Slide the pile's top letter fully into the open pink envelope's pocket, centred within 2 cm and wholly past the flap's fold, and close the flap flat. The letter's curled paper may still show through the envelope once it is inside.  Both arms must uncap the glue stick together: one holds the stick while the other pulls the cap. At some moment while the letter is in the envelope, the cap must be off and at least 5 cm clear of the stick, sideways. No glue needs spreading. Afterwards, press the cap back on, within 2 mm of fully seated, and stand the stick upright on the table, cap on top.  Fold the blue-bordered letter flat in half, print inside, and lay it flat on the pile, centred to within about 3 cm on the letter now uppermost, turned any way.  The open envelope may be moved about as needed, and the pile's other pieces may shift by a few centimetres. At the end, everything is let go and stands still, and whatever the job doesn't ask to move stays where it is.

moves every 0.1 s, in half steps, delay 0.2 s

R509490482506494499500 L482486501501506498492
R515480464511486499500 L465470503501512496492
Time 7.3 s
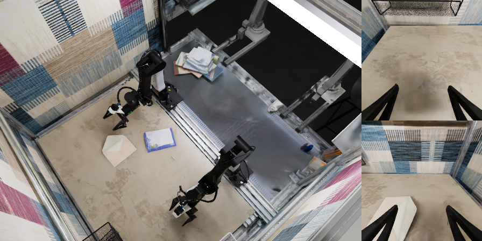C563 R395841417424514437437501577093 L490858295437553443433501574093

R547472425524468498500 L416452514500530493495
R574468398534454498500 L375436522497546490500
R612488387545440497500 L345440547498562486500
R637514394555434497500 L344464565501568478500
R656530415558432499500 L355488588504572475500
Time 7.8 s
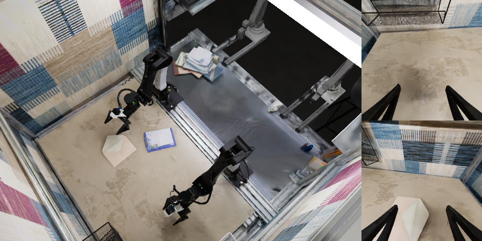C563 R405834402438520424422493562093 L474848297430554454447503585085

R668528430558430504500 L360496600504574475500
R673518452554426509500 L369500614504574478500
R676508464549424512500 L373498622503576480500
R679502486545422517500 L385502633502576484500
R683502502541422519500 L394504641503576487500
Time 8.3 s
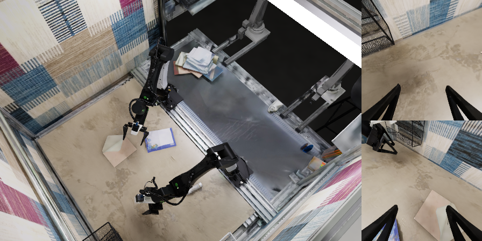C563 R438837386477546414404478514093 L443845314424564489490505599085

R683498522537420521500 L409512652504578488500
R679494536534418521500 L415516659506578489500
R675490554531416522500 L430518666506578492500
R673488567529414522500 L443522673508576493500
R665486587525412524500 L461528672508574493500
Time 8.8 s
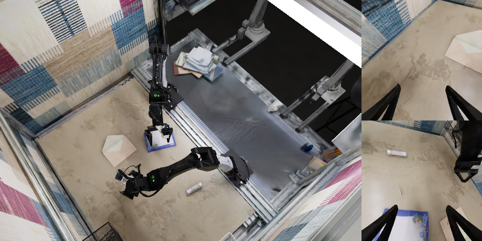C563 R479836388518565426418469452093 L419848344432567528541503591085

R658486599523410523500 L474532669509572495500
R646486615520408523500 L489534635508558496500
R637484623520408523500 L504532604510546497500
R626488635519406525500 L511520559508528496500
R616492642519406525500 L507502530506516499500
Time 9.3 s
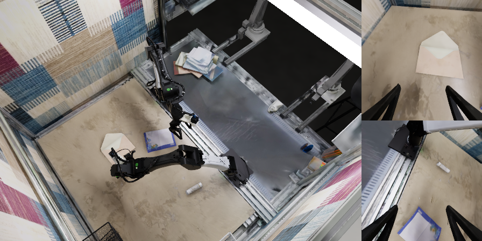C563 R512831405544576453465467413093 L413855371448567553571499571085

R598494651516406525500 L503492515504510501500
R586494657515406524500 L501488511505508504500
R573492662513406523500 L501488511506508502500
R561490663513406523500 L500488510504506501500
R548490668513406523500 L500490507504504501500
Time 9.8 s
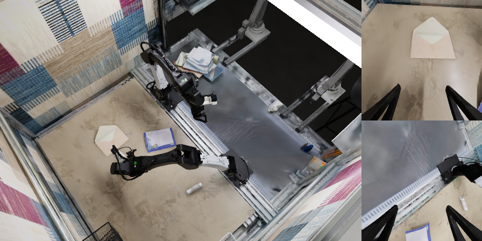C563 R532829430551584484521470407093 L414856372450567555573498568085

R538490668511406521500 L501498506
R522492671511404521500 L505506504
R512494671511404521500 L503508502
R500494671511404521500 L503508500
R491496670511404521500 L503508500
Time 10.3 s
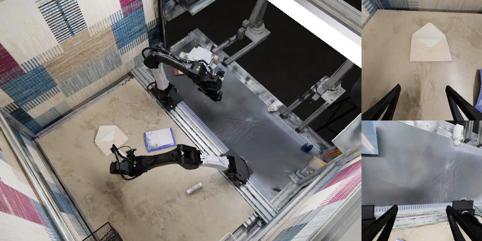C563 R545827461541590516574477437093 L413853373451565557574497567085

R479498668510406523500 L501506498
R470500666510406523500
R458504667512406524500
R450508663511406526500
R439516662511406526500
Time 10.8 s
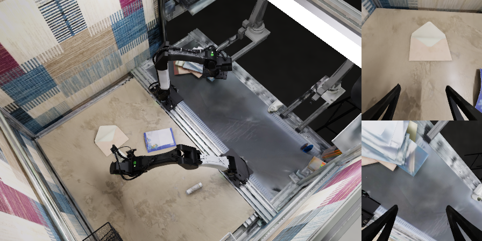C563 R547827497513592537599487500093 L413854373451566557574497567085

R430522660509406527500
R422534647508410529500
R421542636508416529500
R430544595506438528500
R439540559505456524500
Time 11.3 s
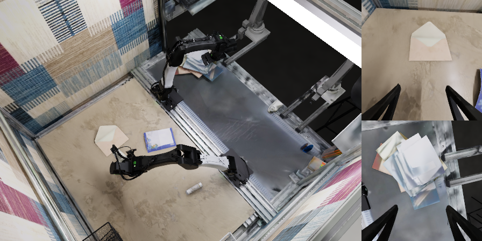C563 R541834527483591537585494552093 L413854373451566557574497567085

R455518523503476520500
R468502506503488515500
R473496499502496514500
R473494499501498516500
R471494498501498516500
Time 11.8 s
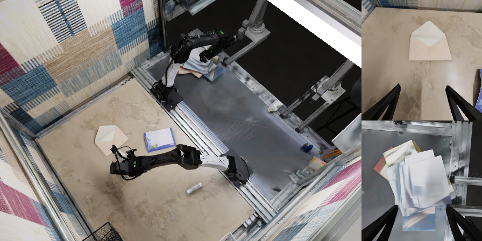C563 R536840535473590534574497567093 L414855373451566557574497567085

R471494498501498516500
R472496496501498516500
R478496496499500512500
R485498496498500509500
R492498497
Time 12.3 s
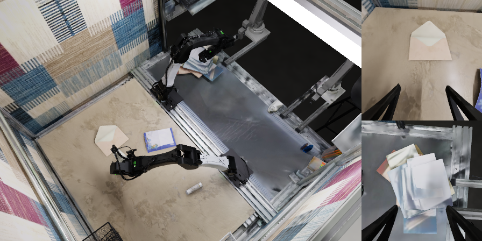C563 R534839535469588535574500567093 L414855373451566557574497567085

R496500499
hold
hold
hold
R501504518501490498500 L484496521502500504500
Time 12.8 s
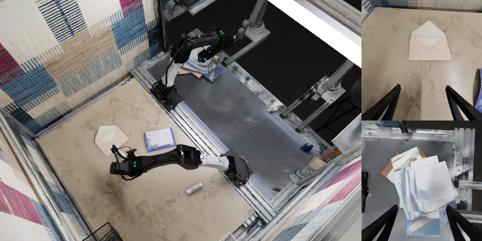C563 R533839535467588534574502567093 L414855373451566557574497567085

R501506538503480500500 L470492540504498505500
R498518562504468498500 L450488565508496509500
R494530574506460499500 L436478587510496513500
R491542554506468499500 L433466584511494516500
R493548532504478501500 L436460574509494517500
R498542509504490498500 L452462539506492512500
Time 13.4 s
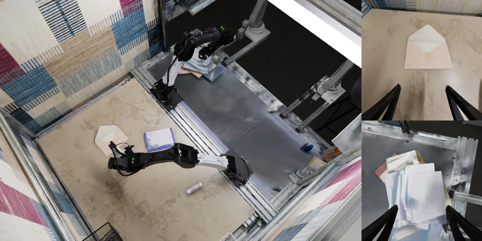C563 R533844546461587530560500580093 L407857385451563560575495566085

R503542502502496497500 L466468514503492510500
R503532500 L480474500502492507500
R506520502 L484476498500494507500
R506514499 L484476498500496507500
R504512498 L487478497500496507500
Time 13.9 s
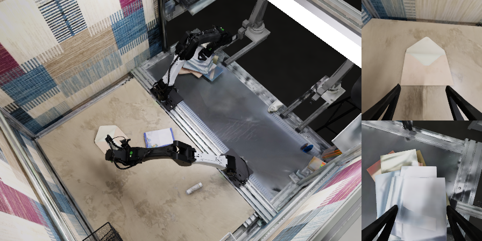C563 R532849548460587529557499582093 L403855390447560561573495568085

R502512497 L488478499500498507500
R501512496 L490482500
R501510496 L494486501
R501508498 L496488502
R501504498
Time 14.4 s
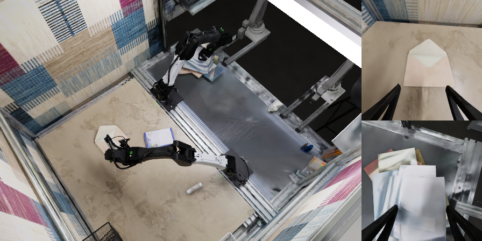C563 R532850548460587529557499582093 L401853389445558560572498569085

hold
hold
hold
hold
R500506500
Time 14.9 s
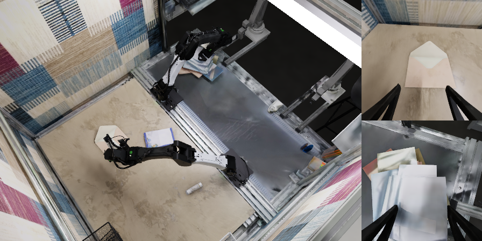C563 R532851548460587529557498582093 L401853389445558560572498569085

R500514500
R501516498
R501514498
R503510500
R503508500
R503506500
R503504500
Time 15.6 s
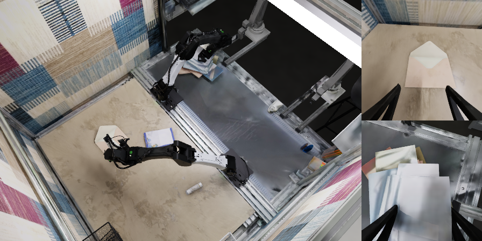C563 R532853548460587529557499582093 L401853389445558560572498569085

hold
hold
R502502501500500500479
R502500501500500500479
R503500500500500500489
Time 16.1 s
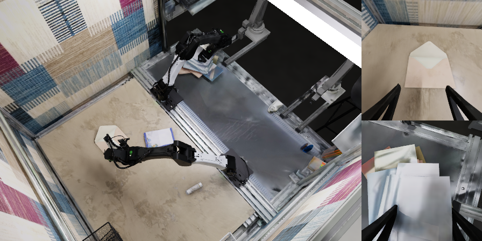C563 R532853548460587529557499582084 L401852390445558560573498569085

hold
hold
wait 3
R500486500
R500472500
R497456500
